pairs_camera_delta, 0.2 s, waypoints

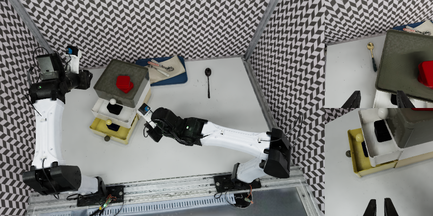R -60 67 803, -62 -7 78, 57 -72 39, 12. L -310 -132 781, 12 -35 93, 99 11 -9, 43. Camera 942, -2 -49 -87

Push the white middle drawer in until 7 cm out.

R: position x=+2 y=+4 z=-1 rotation rx=-0.4 ry=+0.0 rz=-0.6 grip=+1 | L: position x=-1 y=-8 z=-7 rotation rx=+2.6 ry=+0.5 rz=+0.3 grip=+1
